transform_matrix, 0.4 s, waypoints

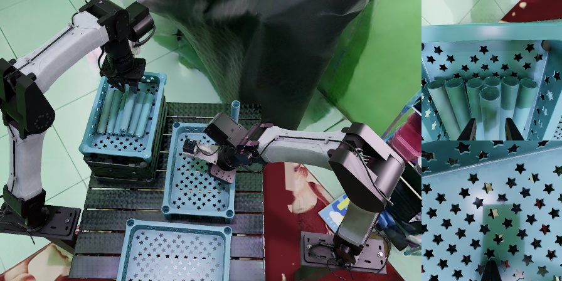R 173 -45 48, 5 42 -91, 99 -16 -2, 0. L 332 193 169, -4 0 -100, -2 -100 0, 31. Camera -223 -80 950, 48 4 -88, 10 -99 1
right matrix: 0.157 0.986 0.052 0.173 0.894 -0.164 0.418 -0.045 0.420 -0.019 -0.907 0.048; gripper: 0.000
left matrix: 0.999 -0.024 -0.038 0.332 -0.024 -1.000 0.004 0.193 -0.038 -0.003 -0.999 0.169; gripper: 0.031

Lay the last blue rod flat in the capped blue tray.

right matrix: 0.166 0.986 0.031 0.163 0.915 -0.165 0.369 -0.067 0.369 -0.033 -0.929 0.030
left matrix: 0.850 -0.449 0.276 0.347 -0.368 -0.881 -0.298 0.143 0.376 0.152 -0.914 0.231; gripper: 0.036
